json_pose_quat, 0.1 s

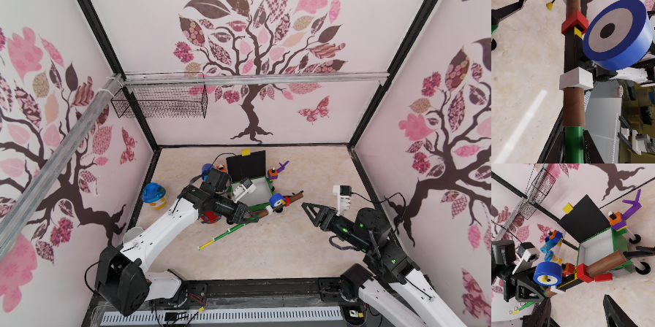R 196 -152 277, 73 65 -23, 30 -60 -74, 54. L 185 31 229, -15 -84 -51, -59 -34 73, 15. Camera -125 60 888, 64 -1 -77, -3 -100 -1
{"right": {"position": [0.196, -0.152, 0.277], "rotation": [0.441, -0.783, 0.053, -0.434], "gripper": 0.054}, "left": {"position": [0.185, 0.031, 0.229], "rotation": [0.484, 0.814, -0.309, 0.093], "gripper": 0.015}}

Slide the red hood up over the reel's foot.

{"right": {"position": [0.190, -0.147, 0.265], "rotation": [0.537, -0.761, 0.084, -0.353]}, "left": {"position": [0.185, 0.030, 0.229], "gripper": 0.000}}
